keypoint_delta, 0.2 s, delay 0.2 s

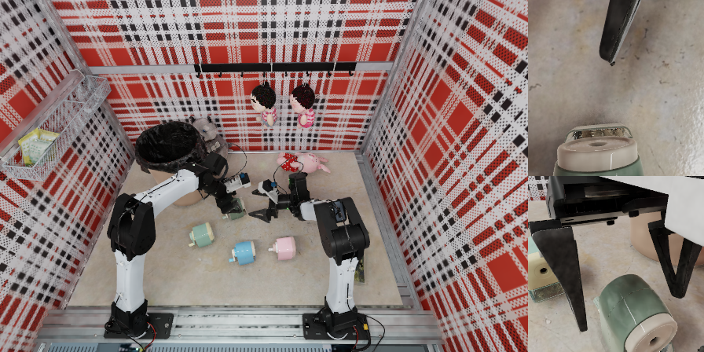R -50 781 519, -97 20 9, 10 1 100, 94. L -123 805 543, 50 86 10, 32 -7 -95, 89. Camera 900, -1 77 64, 100 2 0

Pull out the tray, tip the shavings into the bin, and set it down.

R500502498500501505504503504 L493521497505504516492490521
